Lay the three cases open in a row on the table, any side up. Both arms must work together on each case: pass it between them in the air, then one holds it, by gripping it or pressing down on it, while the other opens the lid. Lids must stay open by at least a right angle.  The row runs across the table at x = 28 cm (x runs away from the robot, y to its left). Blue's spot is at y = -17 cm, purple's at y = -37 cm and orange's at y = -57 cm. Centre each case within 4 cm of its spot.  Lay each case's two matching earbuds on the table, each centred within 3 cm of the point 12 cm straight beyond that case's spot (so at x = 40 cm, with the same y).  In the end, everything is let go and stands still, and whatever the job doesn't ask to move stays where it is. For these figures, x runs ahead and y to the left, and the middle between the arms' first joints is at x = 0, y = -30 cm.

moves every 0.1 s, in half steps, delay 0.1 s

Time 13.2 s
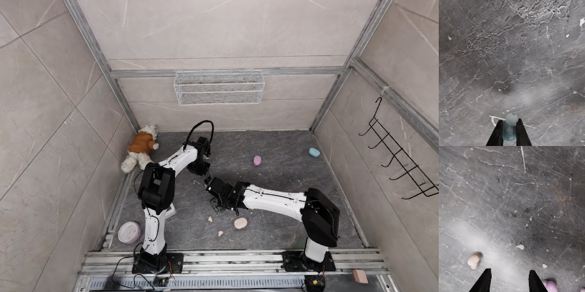C551 R486703323475595520570504571039 L472708369501600508593502462012

R486528434469492462500 L517474516509504491500
R517516461477498471500 L517474516506502490500
R536506478485504478500 L513476514507502492500
R532502487490504483500 L509480509506500493500
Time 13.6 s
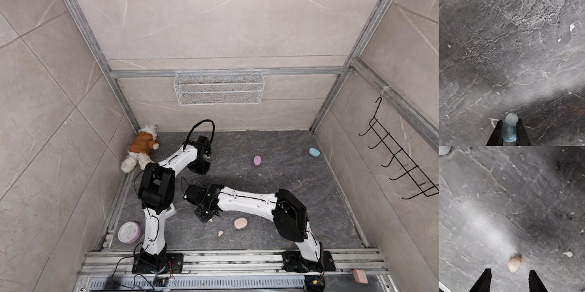C551 R483705316484598511567503574039 L474707371504599511592501461012

R523504493494504487500 L503490501
R520504495495504489500 L500492500
R519504498495504489500 L500492500
R514504498496504491500 L500492500
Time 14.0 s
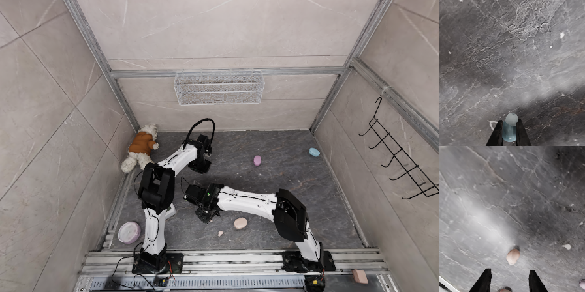C551 R485705316487599509568502573039 L474706372505599511592499461012

R511504499497502495500 L499492498
R508502498 L497492499
R504500500 L497494499
hold
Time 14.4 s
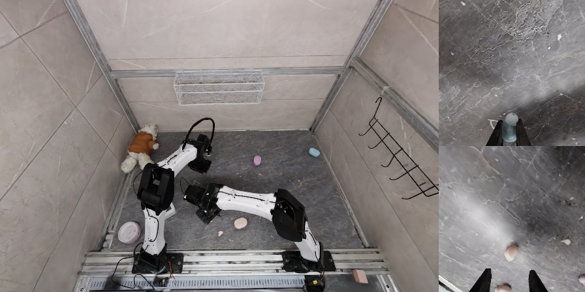C551 R486705316489599508569502573039 L475705372506599512592499461012

L498506496
L498506496
L498506496
L499504498
L499504498
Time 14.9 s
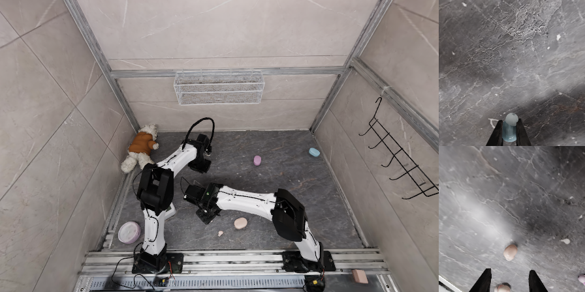C551 R486705316489599508569502572039 L474705372506599512592499461012

L499504498
L499504498
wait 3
R500500500500512500500 L500512500
R501500502498524501500 L500520500
R499514503498548501500 L500546500
R499530503500566500500 L501568502499500503500
R497558504499556498500 L502568504
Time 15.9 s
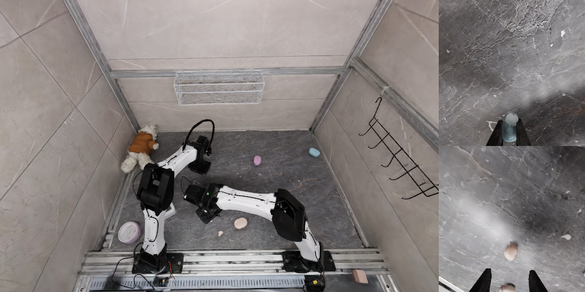C551 R486706316489599509580504560039 L474709370505599511592499461012

R500582504501542497500 L502560508
R503576505503524496500 L502544510
R501554506503514496500 L501534506
R491522509506506499500 L500526504
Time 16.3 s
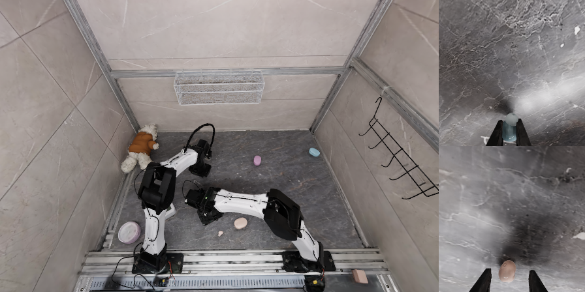C551 R487716315492599508589503545039 L474713371506599513592499461012

R491508509507504501500 L498526501
R494506507506502499500 L497526499495500503514
R498508505 L497526499495500503514
R500508504 L498524496495500503509
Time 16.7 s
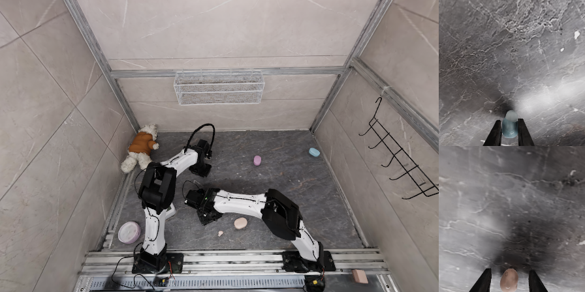C551 R486716316491599509590504544039 L474716371506599511592499461025

R500508504 L500514500
R501508502503500496470 L501482502
R500506500503500496470 L499458503
R499502498502500499485 L501416502
